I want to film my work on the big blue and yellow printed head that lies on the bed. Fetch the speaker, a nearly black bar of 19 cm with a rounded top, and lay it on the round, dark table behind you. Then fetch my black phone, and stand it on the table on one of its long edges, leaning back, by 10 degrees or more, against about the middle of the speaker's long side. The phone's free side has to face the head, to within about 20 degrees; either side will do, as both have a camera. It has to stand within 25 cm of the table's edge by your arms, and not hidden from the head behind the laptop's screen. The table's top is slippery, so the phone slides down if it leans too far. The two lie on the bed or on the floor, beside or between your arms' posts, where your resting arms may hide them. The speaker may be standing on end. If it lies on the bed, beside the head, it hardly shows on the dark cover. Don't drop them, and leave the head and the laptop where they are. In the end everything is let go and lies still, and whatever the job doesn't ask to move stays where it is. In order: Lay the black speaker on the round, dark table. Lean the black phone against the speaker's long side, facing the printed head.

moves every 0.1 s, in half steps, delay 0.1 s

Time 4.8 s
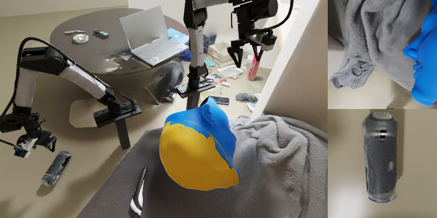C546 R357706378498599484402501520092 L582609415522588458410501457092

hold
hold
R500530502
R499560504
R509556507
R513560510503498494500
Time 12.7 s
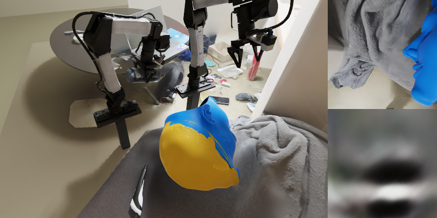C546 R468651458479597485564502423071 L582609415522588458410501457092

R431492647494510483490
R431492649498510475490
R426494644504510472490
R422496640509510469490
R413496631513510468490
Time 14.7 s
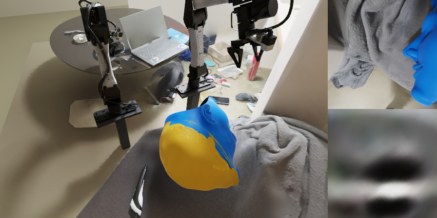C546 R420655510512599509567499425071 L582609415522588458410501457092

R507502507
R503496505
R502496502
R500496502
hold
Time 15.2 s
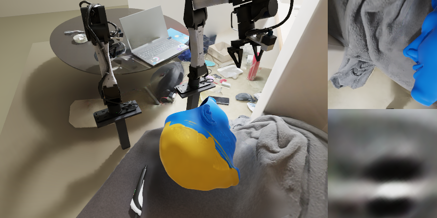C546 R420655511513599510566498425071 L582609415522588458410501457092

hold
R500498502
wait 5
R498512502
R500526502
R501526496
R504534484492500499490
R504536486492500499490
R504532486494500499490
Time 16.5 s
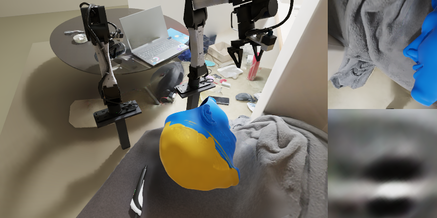C546 R420658513512598513566501425071 L582609415522588458410501457092

R504532486492500499490
R504534486492500499490
R504532488494500499490
R504534486492500499490
R504534484492500499490
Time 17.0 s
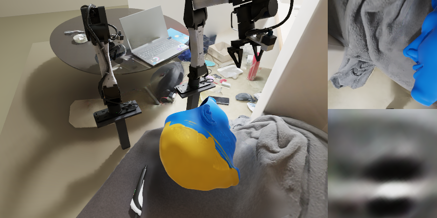C546 R420661513512598513566502425071 L582609415522588458410501457092

R504530486492500499490
R504528484492500499490
R504528486492500499490
R504526486492500499490
R504522486492500499490
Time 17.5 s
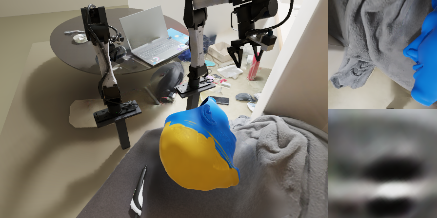C546 R420663513512598513566501425071 L582609415522588458410501457092

R504520484492500499490
R504520486494500499490
R504520486494500499490
R504518484492500499490
R502512488494500499490
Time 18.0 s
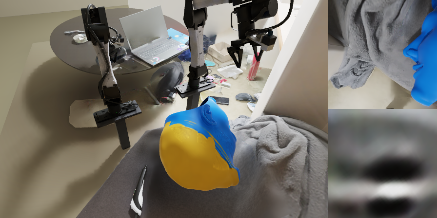C546 R420664512513598512566500425071 L582609415522588458410501457092

R501508492
R501508492
R501506492
R501506492
R501506494
R501506494
R501506494
R501506496
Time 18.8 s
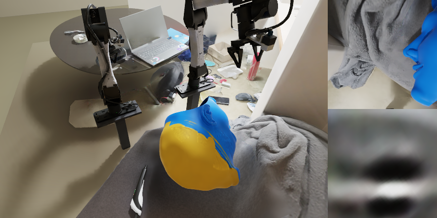C546 R420665512512599511566500425071 L582609415522588458410501457092

R501504496
R501504496
R500504498
R500504498
R500504498
hold
R500504498
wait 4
R500504498
R500506498
R500506498498498500522
R500506498498498500522
R500504500500498500518
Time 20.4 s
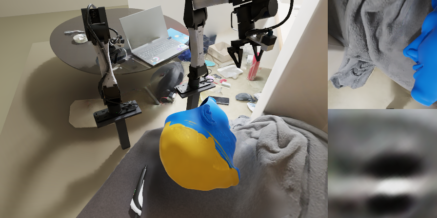C546 R421667510513599508567497426091 L582609415522588458410501457092

R496488512506502501500
R496482512508504503500
R496482512508504503500
R493468509506504503500 L506516511506502501500
R491456507506504503500 L513534524512502504500
R487428508508504503500 L523566546523504508500
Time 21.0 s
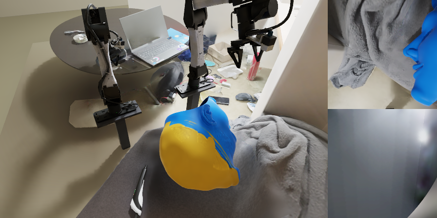C546 R421665509514599506567495426091 L583613417520590462410502456092

R483410506510504503500 L533586566531508509500
R481396505512504504500 L534606584534514513500
R481390505514504504500 L534618594538518516500
R487416508514504504500 L529622600535518520500
R490446511516504504500 L527620603531520523500
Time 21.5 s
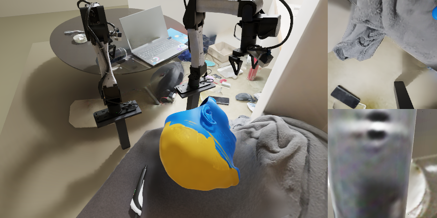C546 R418650509514599507568495426091 L590636435507599484410500457092

R495472507510504503500 L520620610528516527500
R497478504508504503500 L515618614524514528500
R497478504508504503500 L511616617520504527500
R497478504508504503500 L508614619518498529500
R497478504508502503500 L506614620516486527500
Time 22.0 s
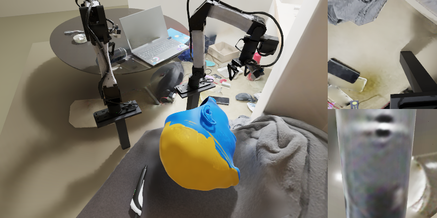C546 R418649509514599508567497426091 L594660459488599499413489451092

R497482504506502503500 L506614620515478524500
R498490502 L504612622513468518500
L504610622514462514500
L506608620511452508500
L510608619510446503500
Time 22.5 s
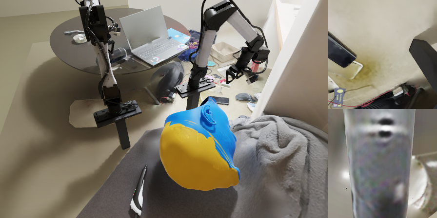C546 R418647510513599510566499425091 L599682482481598501430488430092

L511606617507440495500
L511606615505436491500
L505604612504434486500
L504602610500434484500
L495594586498446486500
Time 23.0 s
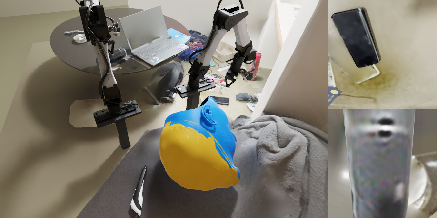C546 R418647510513599510566499425091 L604705509493600502466500406092

L494588564496456487500
L499570530493474491500
L499558508493484495500
L504532499493492495500
L505516497495494495500
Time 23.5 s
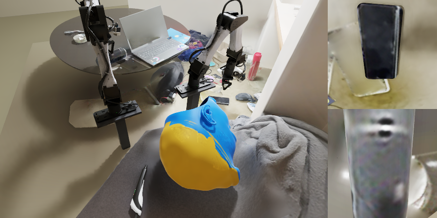C546 R418647510513599510566499425091 L603719517498600502483502401092

L504506499494496497500
L502506498494496497500
L502506498494496497500
L500506498494496497500
L502506498
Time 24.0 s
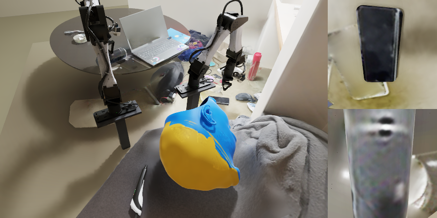C546 R418647510513599510566499425091 L603719517498600501484500401092

L504502499
L504502501
L506500503
L504500503
hold
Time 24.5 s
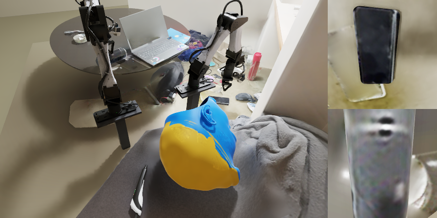C546 R418647510513599510566499425091 L604720517499600499485499401092

hold
hold
L483530507
L467560515
L442602511497504506500
L427626501495508509500
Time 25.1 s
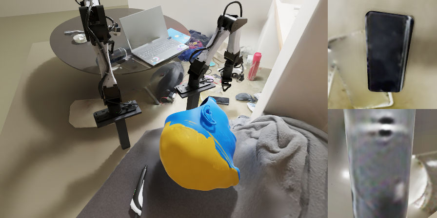C546 R418647510513599510566499425091 L603728522503600503488503401092

L435622488495510509500
L452606485495510509500
L477576490497510506500
L492556499500508502500
L498538502500506500500
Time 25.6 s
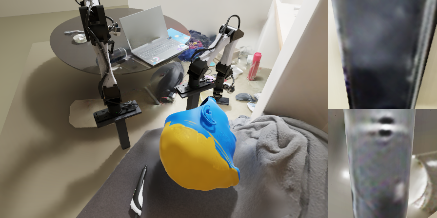C546 R418647510513599510566499425091 L595751521500600500486500401092

L496530499500506502500
L494524497500506502500
L495520495500506502500
L493514495
L493510495
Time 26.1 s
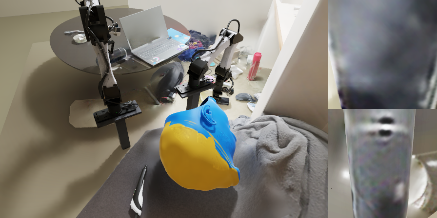C546 R418647510513599510566499425091 L595755521500600500486500401092

L495506495500506502460
L495502495500504502460
L494502497500504502460
L494502497500504502460
L494502497500504502460
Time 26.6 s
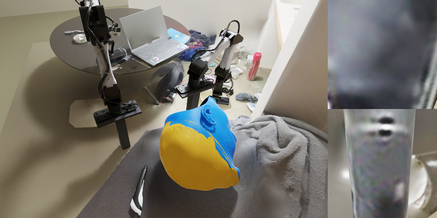C546 R418647510513599510566499425091 L595756521500600499486499401074

L494490497
L494478497
L494450497
L498422500
L508402511
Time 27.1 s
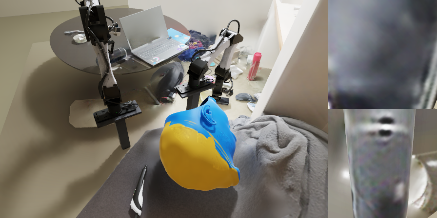C546 R418647510513599510566499425091 L592753518496600496484496401074

L521398523509502493490
L523424524509502493490
L512454514507500497490
L503476507
L500480502
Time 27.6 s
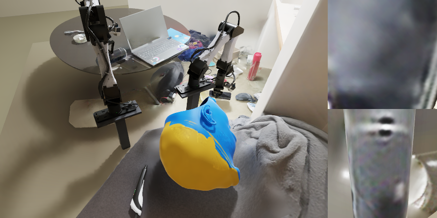C546 R418647510513599510566499425091 L594742521499600499484499401074

L501480504
L501480504
L505480507
L509484509
L507492507
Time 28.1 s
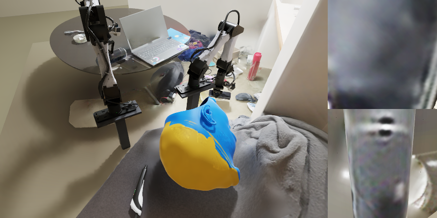C546 R418647510513599510566499425091 L595740521499600500484500401074

hold
hold
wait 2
R511494494500502498500 L501488482496506501490
R524488487500504498500 L501478464491510503490
R548474477501508496500 L508456432485518504490
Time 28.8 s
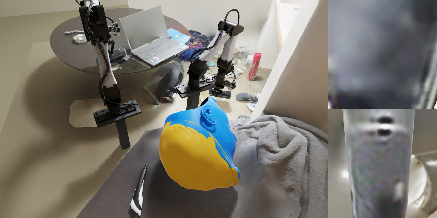C546 R418647508513599509566498425091 L593738518496600497482496402074

R568460468503514494500 L519442412482526501490
R589440459507518493460 L526430385478534501490
R600430456509520491460 L528424371474538498490
R603430451512520488468 L523420360470538497490
R603436451512520486486 L519418359468536495490
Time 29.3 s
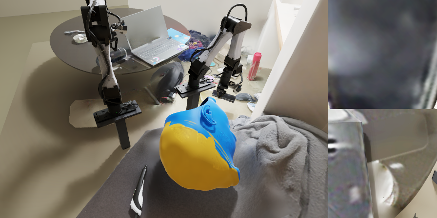C546 R432638501517598507557496418044 L595723497488598487460483410074

R601438447513522484494 L513412362469532493490
R603438445513522482500 L504404365467530491490
R604438443515524478500 L497392376466524487490
R602438441518524476500 L493382386464520482490
R601438436518526474500 L490376395461516474490
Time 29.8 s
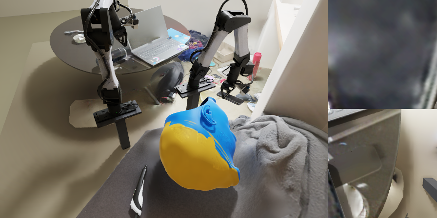C546 R451627491527596512543499410038 L593701472486596475439472426074

R601438434518528474500 L487374397458514467490
R600440430516528472500 L484376392453516465490
R596442428515530470500 L481378382445520461490
R591442421513530468500 L477382369439530462490
R589440418511532465500 L473384360435536464490
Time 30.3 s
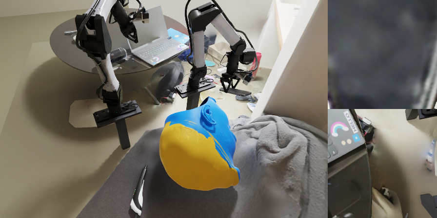C546 R470614477545588516523506403038 L589673451507587451421475444074

R586440412510534463500 L465386355432542471490
R583440407508536463500 L457386354433546478490
R577438403506536462500 L444386360437546488490
R574438400504538462500 L437380365440544495490
R568436397500540460500 L430370374443542500490
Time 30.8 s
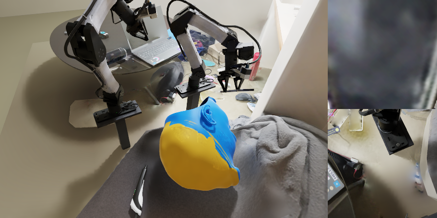C546 R484603461564576508501510400038 L578655426498567425405476481074

R565434394498542459500 L425362381447542504490
R559432392496544457500 L411360393450542511490
R553428389496546457500 L401364404455542515490
R546422386495548455500 L389366418461544520490
R540420383493550454500 L381366429464544523490
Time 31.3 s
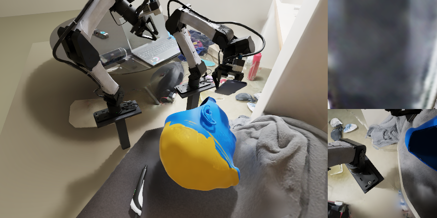C546 R494593442579560486475510404038 L559633406474545414404476516074

R532418381491554454500 L377368445464544523490
R526418381488556456500 L375370457466544521490
R516422393490552458500 L389382473472540522490
R509428402490546462500 L404396481475536518490
R500440421490538470500 L429418489481528515490
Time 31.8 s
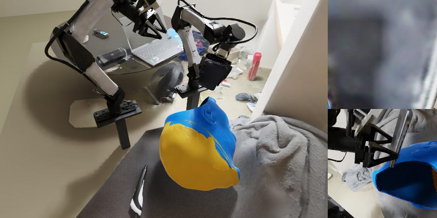C546 R500583425581542460451513414038 L538615398451525417413477544074

R494450434491530476500 L446434496486522512490
R492464456494520483500 L468450497491514509490
R495472469496514487500 L482460497491510505490
R493476477498510490500 L490464497491508503490
R493480479500508490500 L492466497492508501490
